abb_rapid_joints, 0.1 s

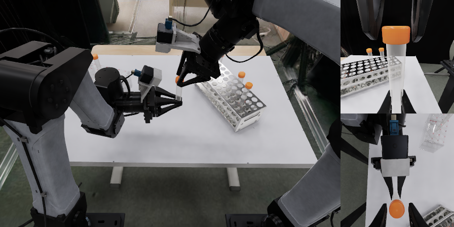R joints 23 98 94 -71 -30 -63, 303 -12 223, 2 55 -83, 100 -1 2, 33. L joints -13 114 33 78 74 1, 300 -5 136, 5 -100 -1, -100 -5 1, 14. Camera -56 16 567, 59 0 -81, 0 -100 1
T_ROB_R: MoveAbsJ [22.5,97.9,93.9,-70.7,-29.7,-63.3], vmax, fine, tool0;
T_ROB_R: g_MoveTo 32.6;
T_ROB_L: MoveAbsJ [-12.9,113.9,33.3,78.3,74.3,1.4], vmax, fine, tool0;
T_ROB_L: g_MoveTo 13.6;

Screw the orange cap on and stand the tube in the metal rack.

T_ROB_R: MoveAbsJ [21.8,98.7,94.6,-71.6,-32.5,-64.5], vmax, fine, tool0;
T_ROB_R: g_MoveTo 32.9;
T_ROB_L: g_MoveTo 0.0;
